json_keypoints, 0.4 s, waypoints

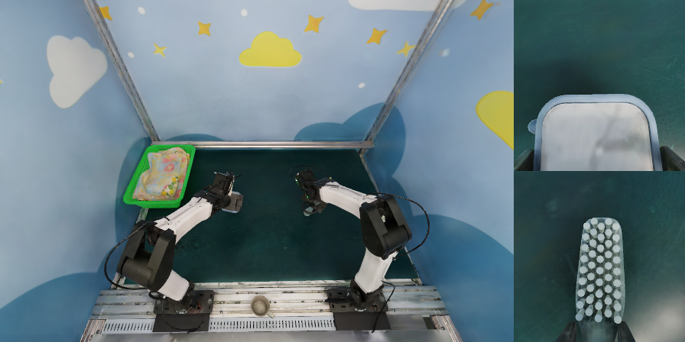R 371 -221 63, 36 -33 -88, -71 -71 -3, 29. L 365 165 104, 56 -15 -81, -24 -97 2, 88. Camera -117 63 877, 64 -2 -77, -1 -100 1
{"right": {"points": [328.0, -181.7, 167.9, 388.2, -203.5, 63.6, 353.7, -237.9, 62.2]}, "left": {"points": [297.7, 183.5, 201.7, 352.4, 112.6, 105.3, 378.3, 217.3, 103.3]}}

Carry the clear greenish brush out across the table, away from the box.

{"right": {"points": [335.7, -168.9, 135.3, 385.9, -207.1, 32.7, 371.8, -221.3, 33.1]}, "left": {"points": [305.8, 168.0, 162.8, 366.6, 118.1, 66.2, 383.5, 182.9, 66.5]}}
